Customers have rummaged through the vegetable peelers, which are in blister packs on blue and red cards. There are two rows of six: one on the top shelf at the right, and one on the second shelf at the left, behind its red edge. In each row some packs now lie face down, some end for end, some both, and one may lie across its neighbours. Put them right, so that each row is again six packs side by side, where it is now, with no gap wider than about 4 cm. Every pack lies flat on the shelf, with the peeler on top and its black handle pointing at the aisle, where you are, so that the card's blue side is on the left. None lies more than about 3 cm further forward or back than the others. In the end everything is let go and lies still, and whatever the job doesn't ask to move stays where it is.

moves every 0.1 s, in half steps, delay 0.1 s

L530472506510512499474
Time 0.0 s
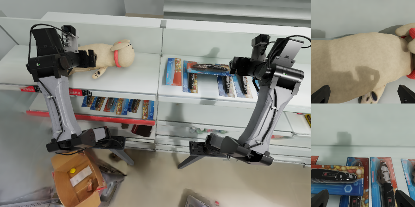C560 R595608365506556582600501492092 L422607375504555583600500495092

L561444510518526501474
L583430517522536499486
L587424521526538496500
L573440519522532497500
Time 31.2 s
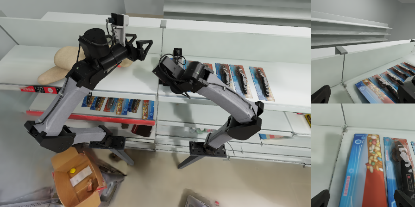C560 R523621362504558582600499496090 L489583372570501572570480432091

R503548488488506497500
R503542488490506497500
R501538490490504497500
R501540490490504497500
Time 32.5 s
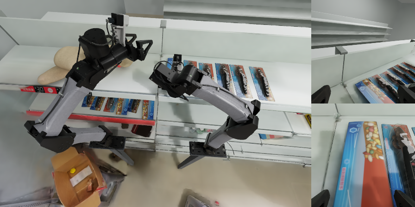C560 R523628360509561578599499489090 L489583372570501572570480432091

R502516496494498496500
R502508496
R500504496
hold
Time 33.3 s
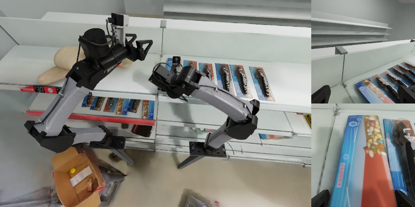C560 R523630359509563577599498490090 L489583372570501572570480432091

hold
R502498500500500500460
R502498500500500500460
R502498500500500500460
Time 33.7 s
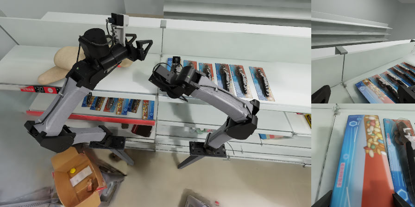C560 R523630359509563577599498490061 L489583372570501572570480432091

R500498500500500500460
R500498500500500500460
R502498500500500500460
R500468494516500499490 L498498500491500491500
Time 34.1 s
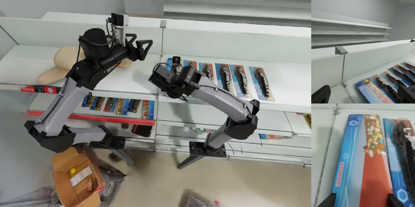C560 R523630359509563577599498490061 L489583372570501572570480432091

R499436488530500496490 L496496500485500481500
R501428490532500496490 L496494500483500481500
R506408498542500495490 L494492498478500475500
R510396505546502493490 L490488499476498469500
R507402514541492481490 L488486499474498466500
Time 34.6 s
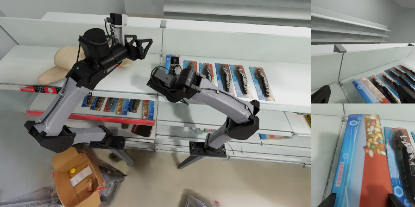C560 R521624356508556582600494494061 L489583372570501572569469434091

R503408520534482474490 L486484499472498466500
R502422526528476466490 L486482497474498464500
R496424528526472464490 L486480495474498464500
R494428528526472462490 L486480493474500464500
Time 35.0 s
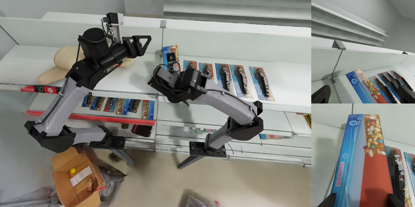C560 R520616357504547588598480506061 L488583373569501572564452440091

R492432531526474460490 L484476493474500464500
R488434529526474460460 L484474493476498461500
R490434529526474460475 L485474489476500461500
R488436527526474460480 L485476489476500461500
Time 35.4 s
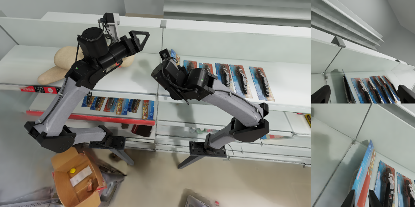C560 R519610360498540592589458520012 L487582374568501573556435448091

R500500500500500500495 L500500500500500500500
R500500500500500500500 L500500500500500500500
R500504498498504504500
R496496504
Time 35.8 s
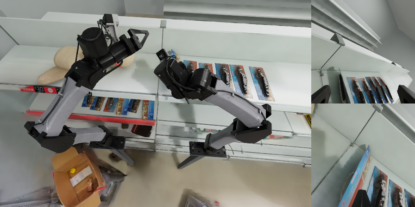C560 R520608361498538592582448523000 L487582374568501573553430452091

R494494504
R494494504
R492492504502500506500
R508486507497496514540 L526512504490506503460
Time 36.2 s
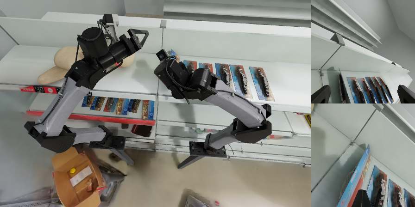C560 R520609360498539592582448524000 L487582374568501573553430452091

R523482511489492523540 L555524507480512505460
R531476510488488527540 L565530510474514508467
R540470501486484533540 L574542501468516508488
R540470491486478535540 L574546497467516510493
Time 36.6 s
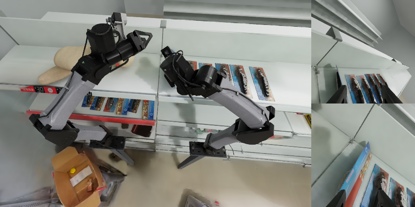C560 R524609363495544590584454527055 L494585376571508570553428454045

R533476490486476533527 L570542492468516508500
R527482482484472531511 L570550494465514510500
R519492477484468529500 L570558494463514512500
R510498475484468525500 L566554492465514510500
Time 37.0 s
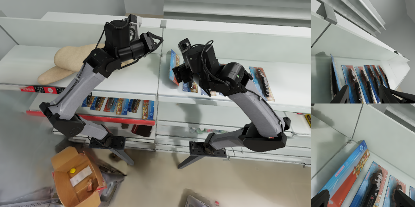C560 R533604362482547586589470535091 L506590377575521563553425461041

R510496463486466527500 L560568492463512512500
R509492455488462529500 L554578495459510515500
R503492458492466525500 L542566493463508514500
R499488452494464526500 L528572498463506516500
